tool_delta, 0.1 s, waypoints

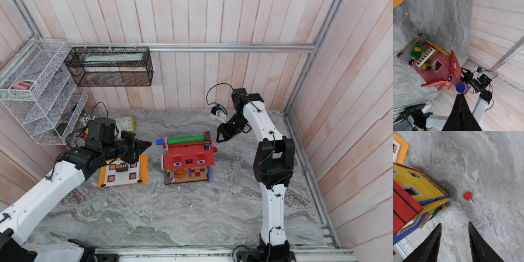R 111 740 572, -41 91 5, 69 28 66, 44. L -175 626 456, 62 54 57, 10 -77 63, 3. Camera 877, 0 77 64, 100 0 0

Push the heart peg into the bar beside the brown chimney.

R515505497498503477501 L500500500499501500499
